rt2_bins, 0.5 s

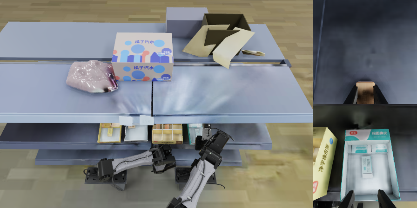R 179 -270 91, 70 0 -71, 0 -100 0, 34. L 213 -76 -356, 71 -10 -70, -13 -99 1, 21. Camera -169 -17 971, 54 -1 -84, 0 -100 1

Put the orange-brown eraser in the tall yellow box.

0 128 128 128 128 128 128 160 92 144 182 136 171 91 255
